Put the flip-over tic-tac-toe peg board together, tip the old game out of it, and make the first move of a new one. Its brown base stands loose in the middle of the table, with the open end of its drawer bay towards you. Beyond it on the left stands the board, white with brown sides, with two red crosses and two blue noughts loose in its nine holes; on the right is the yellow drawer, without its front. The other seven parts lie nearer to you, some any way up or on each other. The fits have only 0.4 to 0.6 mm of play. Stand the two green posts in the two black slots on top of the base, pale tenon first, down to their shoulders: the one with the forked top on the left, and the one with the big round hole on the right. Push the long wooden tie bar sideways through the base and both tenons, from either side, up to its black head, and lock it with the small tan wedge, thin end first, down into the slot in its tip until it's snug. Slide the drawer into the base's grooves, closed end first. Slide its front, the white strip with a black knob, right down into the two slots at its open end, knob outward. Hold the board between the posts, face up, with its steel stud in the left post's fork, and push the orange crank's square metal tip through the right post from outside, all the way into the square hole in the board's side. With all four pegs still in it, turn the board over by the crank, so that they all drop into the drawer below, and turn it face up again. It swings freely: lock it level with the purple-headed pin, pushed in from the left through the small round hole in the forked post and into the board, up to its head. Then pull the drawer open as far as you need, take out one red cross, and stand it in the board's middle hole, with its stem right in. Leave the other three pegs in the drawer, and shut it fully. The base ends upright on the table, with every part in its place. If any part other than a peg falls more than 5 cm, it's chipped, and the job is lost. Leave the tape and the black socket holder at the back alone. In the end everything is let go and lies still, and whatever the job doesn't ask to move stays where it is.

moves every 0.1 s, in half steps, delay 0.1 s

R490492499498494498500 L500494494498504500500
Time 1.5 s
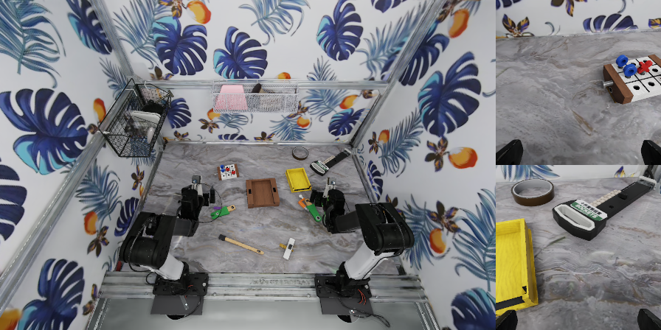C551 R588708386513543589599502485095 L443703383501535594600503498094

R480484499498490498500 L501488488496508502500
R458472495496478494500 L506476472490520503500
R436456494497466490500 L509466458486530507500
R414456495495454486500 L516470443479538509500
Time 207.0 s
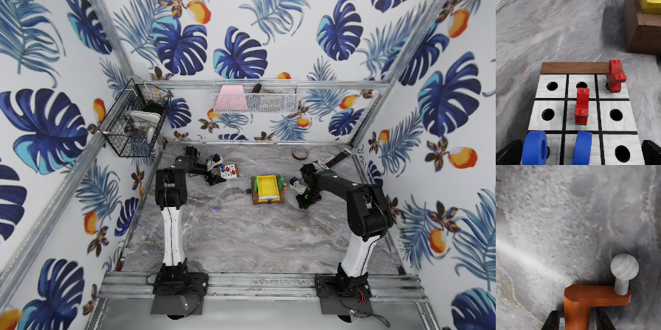C551 R561721372494600506585502552030 L465719416585548522525499403093

R500500500500500500476 L500498500500500500472
R500500498500500500488 L500498500500500500485
R500500500500500500491 L500498500500500500487
R502500500500500500491 L500498500500500500487
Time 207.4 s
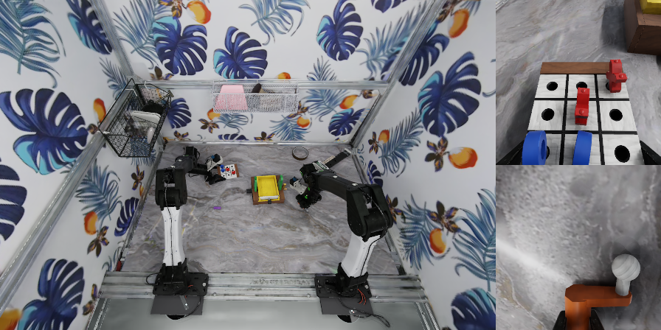C551 R561721372494600506585502552017 L465719416585548522525499403079

R500500500500500500491 L500498500500500500487
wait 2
R502498500500504500490 L500492500
R502496500500508500490 L500486500
R504494498500518500490 L500470500
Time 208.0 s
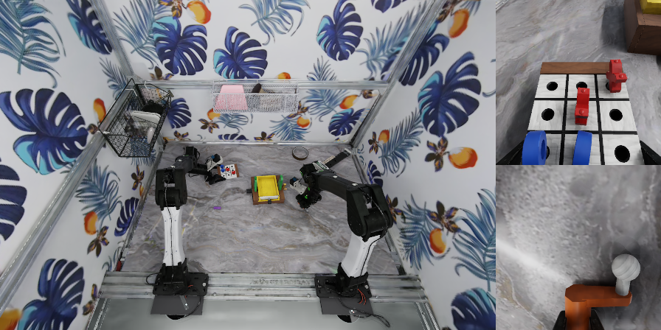C551 R561721372494600506586502551017 L465719416585548522525499403079

R506492498500528500490 L500454502
R510494497502534500490 L500436502
R510496497502534500490 L500422502
R510496497502528500490 L502418504
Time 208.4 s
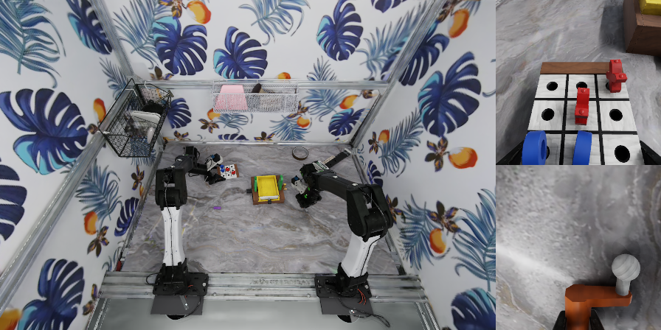C551 R561721373494600507591503541017 L464719416584550521526497403079

R510498495500520498490 L502410506508500499490
R510498495500514498490 L503404508512502497490
R508498495500510498490 L503398510514502497490
R508500493500508498490 L505394512516502495490
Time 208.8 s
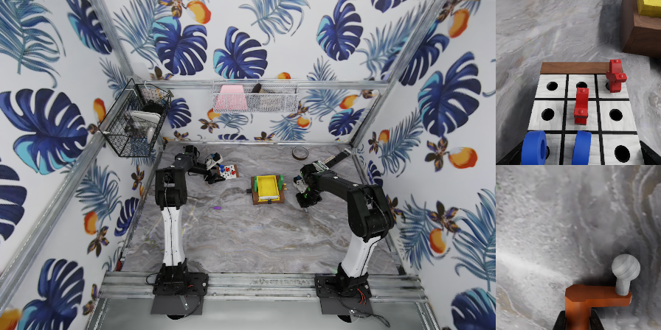C551 R562721373494600508594503533017 L464717415583552519526493404079

R508500493 L505398512518502495490
R508500493 L505400510518502495490
R508500493 L505400510518502495490
R508500493 L505404512518502495490
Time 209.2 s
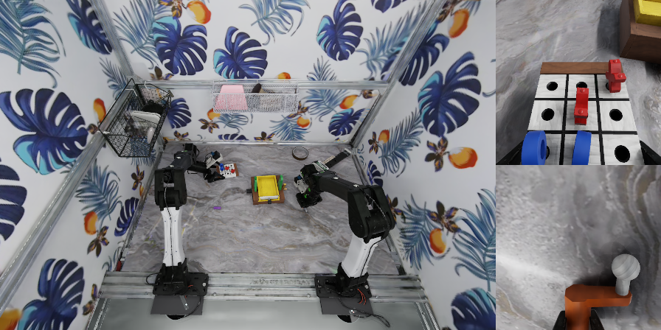C551 R562721373494599509595503530017 L464715415583552519526492404079

R508500493496500498517 L505408512518502493490
R508500495496500498517 L505412512518502493490
R506498494498500498514 L505414512518502493490
R496494506 L505414512518502493490
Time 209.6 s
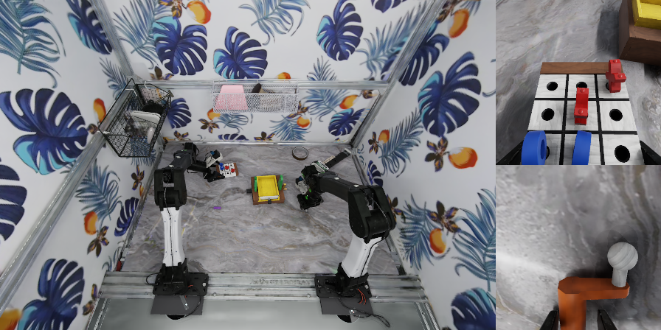C551 R564722371496600506596502529032 L464714415583553519527492404079

R491494511 L505414512518502493490
R491494511 L505420512518502493490
R491494511 L505438508514502493490
R491494511 L506466502506502494490
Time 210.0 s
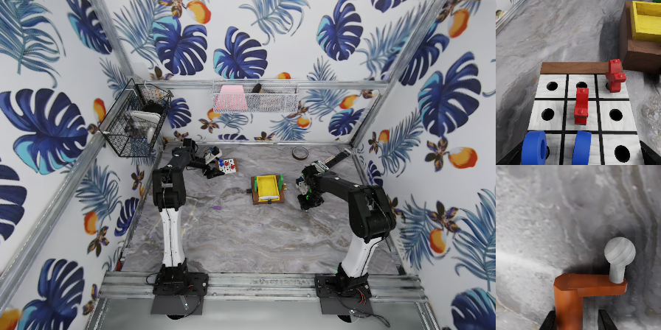C551 R564722371497600506596502529032 L464705417583551522526499404079

R493494512500500500500 L506496498
R495492510494500498500 L502512496
R496492508482498495500 L502514496
R498500496469498490500 L502514498
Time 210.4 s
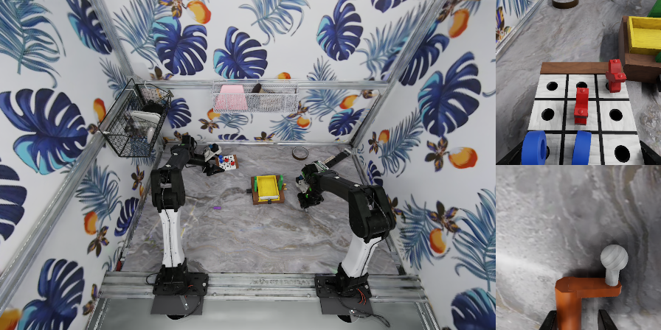C551 R564719374496600507596501529033 L464701417584549523526501403079

R501512480453498485500 L502514498
R506514468445498480500 L500516498
R506512462443498480500 L500514498
R509510458443498478500 L500514498
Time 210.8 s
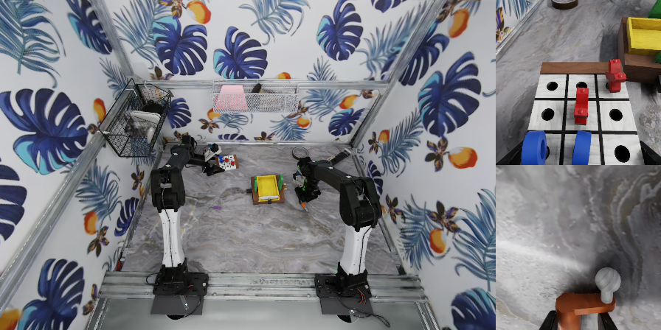C551 R562720378501600492596502529033 L464701417584549523526501403079

R511508455451498481500 L500514498
R511506455457500483500 L500514498
R511502457469500488500 L500514498
R508500464477500490500 L500514498
